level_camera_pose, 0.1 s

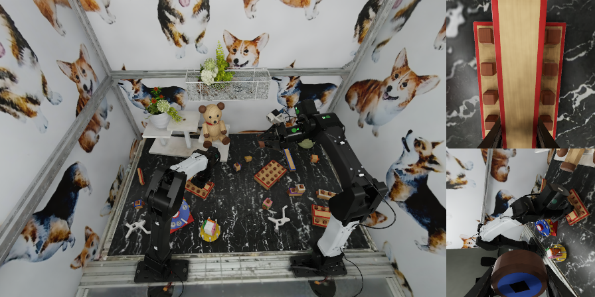R 140 513 478, -95 31 -3, 29 91 29, 51. L -120 842 496, -23 97 12, 48 0 88, 31. Camera 884, 0 76 65, 100 0 0
R535628370405531497529591529051 L470710374477597512548500588031

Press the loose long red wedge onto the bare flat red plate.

R535628370405531497529591529009 L470713374477597510548502588000
